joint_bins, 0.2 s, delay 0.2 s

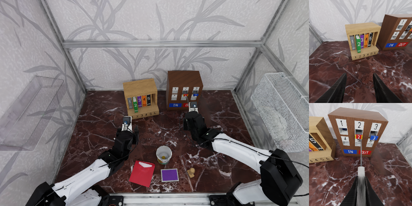R joints 36 84 51 -3 34 16, 381 -142 175, 88 -5 -48, -1 -100 9, 16. L joints -35 62 27 12 -29 -12, 318 178 172, 94 -8 -35, -8 -100 0, 57. Camera -119 59 889, 64 0 -77, -1 -100 0

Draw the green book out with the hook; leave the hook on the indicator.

128 128 129 126 127 128 1 128 128 128 128 128 128 155
